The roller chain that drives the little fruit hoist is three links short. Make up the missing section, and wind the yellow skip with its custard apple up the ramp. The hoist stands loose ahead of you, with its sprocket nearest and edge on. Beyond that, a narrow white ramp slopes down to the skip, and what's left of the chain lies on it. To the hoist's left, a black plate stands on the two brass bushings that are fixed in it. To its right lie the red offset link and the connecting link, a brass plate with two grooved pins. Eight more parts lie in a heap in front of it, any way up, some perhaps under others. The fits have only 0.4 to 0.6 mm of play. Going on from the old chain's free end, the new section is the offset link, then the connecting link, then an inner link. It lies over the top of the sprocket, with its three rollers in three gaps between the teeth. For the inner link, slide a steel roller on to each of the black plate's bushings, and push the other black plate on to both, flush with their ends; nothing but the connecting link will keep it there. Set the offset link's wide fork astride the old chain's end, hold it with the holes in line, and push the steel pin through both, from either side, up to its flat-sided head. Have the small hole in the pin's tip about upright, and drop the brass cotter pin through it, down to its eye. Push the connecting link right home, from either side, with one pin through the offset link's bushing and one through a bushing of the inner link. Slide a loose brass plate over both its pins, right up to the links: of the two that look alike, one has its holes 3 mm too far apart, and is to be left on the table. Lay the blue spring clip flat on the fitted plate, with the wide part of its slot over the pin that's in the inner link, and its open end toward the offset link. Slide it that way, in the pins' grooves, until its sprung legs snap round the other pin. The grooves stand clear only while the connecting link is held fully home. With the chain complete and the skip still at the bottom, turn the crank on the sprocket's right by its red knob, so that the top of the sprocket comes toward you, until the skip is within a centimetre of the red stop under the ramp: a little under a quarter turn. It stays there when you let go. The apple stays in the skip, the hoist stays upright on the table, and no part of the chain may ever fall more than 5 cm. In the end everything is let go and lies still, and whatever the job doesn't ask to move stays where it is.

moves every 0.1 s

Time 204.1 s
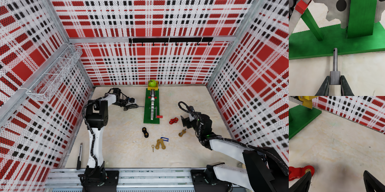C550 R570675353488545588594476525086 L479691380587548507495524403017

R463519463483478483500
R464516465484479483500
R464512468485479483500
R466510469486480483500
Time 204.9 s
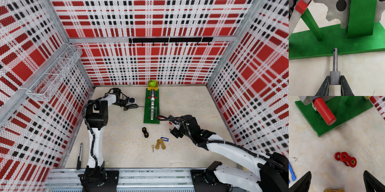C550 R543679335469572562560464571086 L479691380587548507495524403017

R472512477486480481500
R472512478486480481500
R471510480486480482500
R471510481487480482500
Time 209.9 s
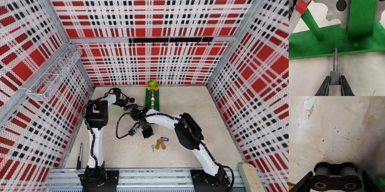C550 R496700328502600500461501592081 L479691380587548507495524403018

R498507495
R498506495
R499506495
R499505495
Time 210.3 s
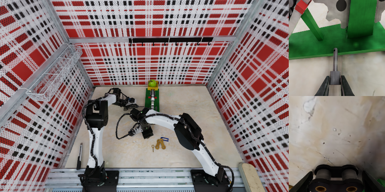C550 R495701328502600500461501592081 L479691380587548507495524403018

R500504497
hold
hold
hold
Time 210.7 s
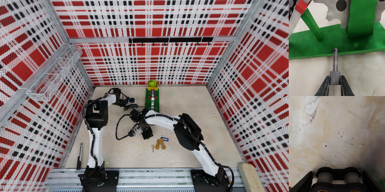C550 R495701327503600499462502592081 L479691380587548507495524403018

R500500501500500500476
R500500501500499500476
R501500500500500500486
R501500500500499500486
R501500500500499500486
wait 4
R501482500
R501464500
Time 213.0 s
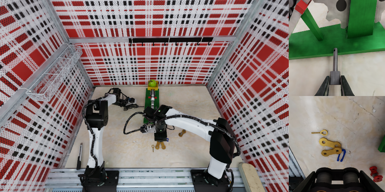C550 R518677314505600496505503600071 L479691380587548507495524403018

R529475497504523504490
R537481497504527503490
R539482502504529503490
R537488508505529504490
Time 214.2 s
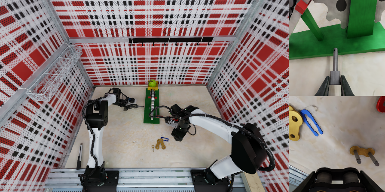C550 R551684317504600492568503573071 L479692380587548507495524403018

R511499516507512503490
R507499514507509503490
R505497513507507502490
R504496513507506502490
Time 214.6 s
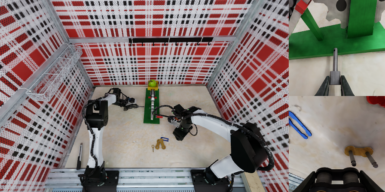C550 R554688318503600493574503568071 L479692380587548507495524403018

R504496512506506502490
R505496512506506502490
R505496511506506501490
R504496510505505501490
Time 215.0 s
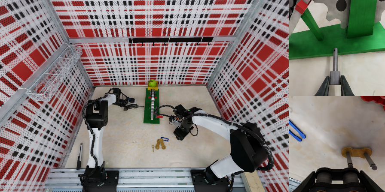C550 R556689319502600494576502565071 L479692380587548507495524403018

R502494510505504501490
R501492510505503501490
R500492509505502501490
R501492508505502501490
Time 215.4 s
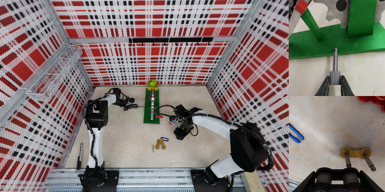C550 R556690320502600495577502564071 L479692380587548507495524403018

R501492508504502501490
R501491507504502501490
R500491507504502501490
R499491507504501501490
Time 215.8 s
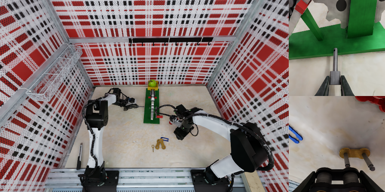C550 R557690320501600495578502563071 L479692380587548507495524403018

R499492506504501500490
R499494506503501500490
R500496504
R500498502
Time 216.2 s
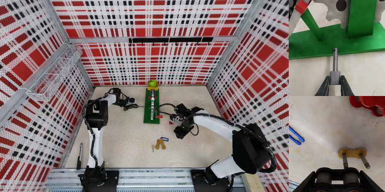C550 R556688321500600498578501562071 L479692380587548507495524403018

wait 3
R498501499
R496503499
R495505498500499500490
R494507498
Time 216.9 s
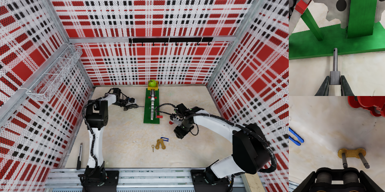C550 R556688322501600498579501561071 L479692380587548507495524403018

R494508498
R495509498
R498509497
R499509496
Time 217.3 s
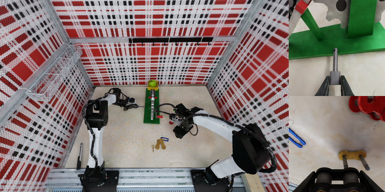C550 R555688322500600500579500562071 L479692380587548507495524403018

R499509495498498499490
R499509495497498499490
R499510495497498499490
R500510495497498499490
R500510495
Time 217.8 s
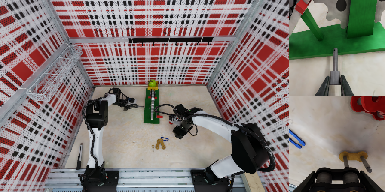C550 R555689322500600499578500562071 L479692380587548507495524403018

R500507497
R500504499
R500503500
R500503500
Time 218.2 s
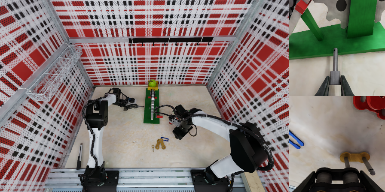C550 R555691321501600499578500562071 L479692380587548507495524403018

R500503499
R500503500
R500504499
R500503499
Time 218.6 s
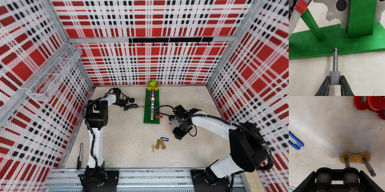C550 R555691321501600499578500562071 L479692380587548507495524403018

R500503499
hold
hold
hold
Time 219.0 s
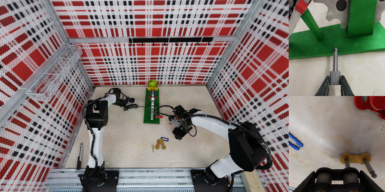C550 R555692321501600498578500562071 L479692380587548507495524403018

hold
hold
hold
R501504499
R500507499
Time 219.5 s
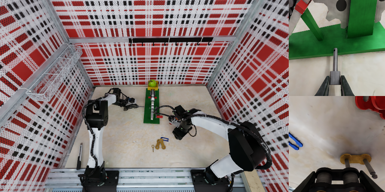C550 R555692321501600498578500563071 L479692380587548507495524403018

R500510500
R500511501
R499511502
R499510502
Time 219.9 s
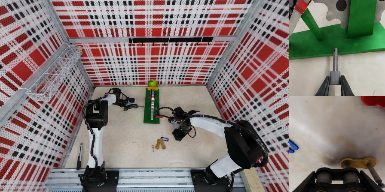C550 R555696321501600497578501563071 L479692380587548507495524403018

R499507502
R499507502
R499507502
R499507502
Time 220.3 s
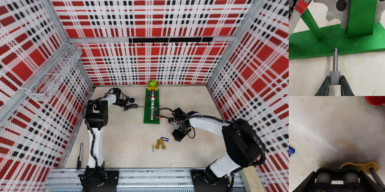C550 R555698321501600497578501563071 L479692380587548507495524403018

R499506502
R499504502
R499503502
R499503501
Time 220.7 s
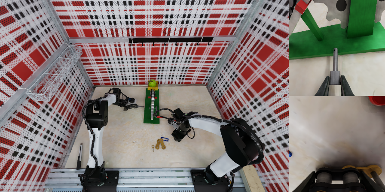C550 R555700321501600497578501563071 L479692380587548507495524403018

R499502501
hold
hold
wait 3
R500501501500501500514
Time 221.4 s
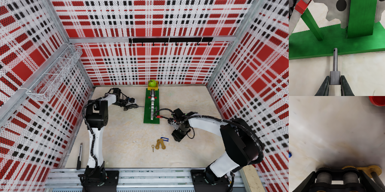C550 R555700321501600498577500563072 L479692380587548507495524403018

R500501500500501500510
R500501500500501500507
hold
R501501498
hold
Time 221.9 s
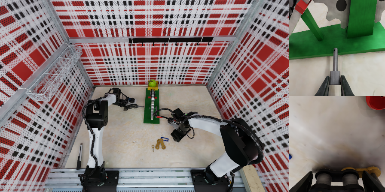C550 R554700322501600499578500563081 L479692380587548507495524403018

hold
R501501498
R501501498
hold
R501488498
R501476498
R501461499
R500446502
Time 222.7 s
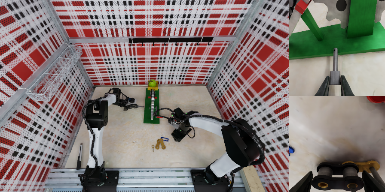C550 R555696321502600497578500563081 L479692380587548507495524403018

R498452508501509502500
R500465508499517501500
R502482507497523500500
R502490508496526500500
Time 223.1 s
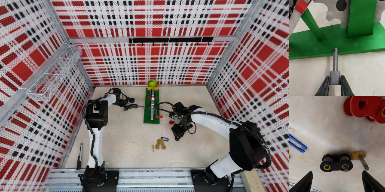C550 R554687324501600498586500552081 L479692380587548507495524403018

R501494512496528501500
R500494514497529501500
R499492516498530502460
R499492516498530502460
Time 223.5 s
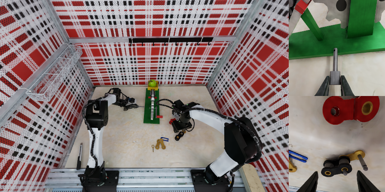C550 R553688328500600495596502527053 L479692380587548507495524403018

R499492516498530502475
R499493516498530501500
R499493516498530501500
R499493516498530501500
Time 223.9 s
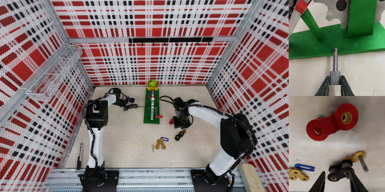C550 R553688332498600493600502499039 L479692380587548507495524403018

R500493517498530501500
R500493516497530501500
R500493516497530501500
R500493516497529501500
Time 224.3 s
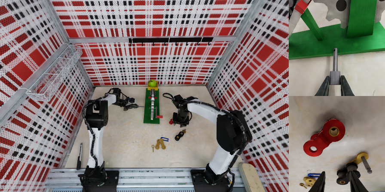C550 R552688337495600492596503472039 L479692380587548507495524403018

R500493516498529501500
R500493516498530501500
R501493516498530501500
R501493516497530500500
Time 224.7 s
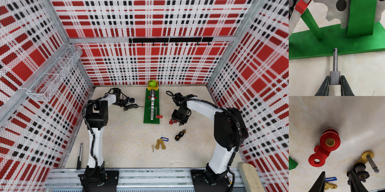C550 R552689341492599492584503447039 L479692380587548507495524403018

R501493517497530500500
R501494516497530500500
R502493511498522500500
R503493510498520500500
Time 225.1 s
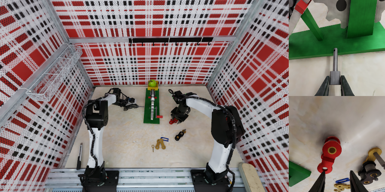C550 R551689345490599492569502427039 L479692380587548507495524403018

R502493510498519500500
R502493512498519500500
R503494512498520500500
R503494511498520500500
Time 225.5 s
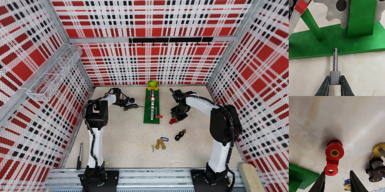C550 R550689348488599493555501417039 L479692380587548507495524403018

R503494511498520500500
R503494509499515500500
R503493506499510500500
R504493504499505500500
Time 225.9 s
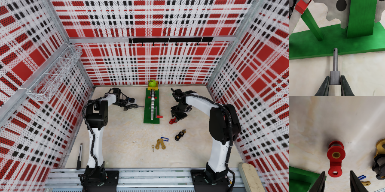C550 R550689349487599493544500410039 L479692380587548507495524403018

R504493504500503500500
R504493504
R504494503
R503494503
